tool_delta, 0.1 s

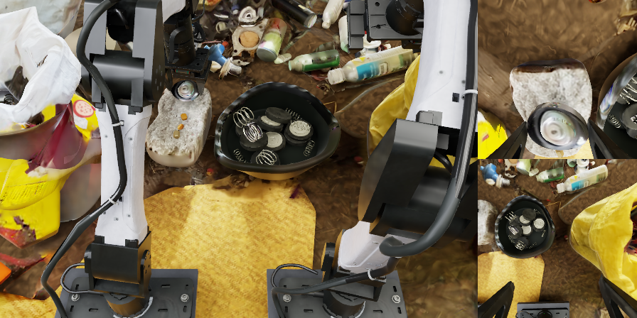R 217 393 522, 1 88 47, 100 -1 1, 92. L -112 636 697, 1 100 7, 98 0 -19, 64. Camera 754, 0 79 62, 100 -1 0

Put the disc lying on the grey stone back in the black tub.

R500500500500500500500 L498545468500504493488
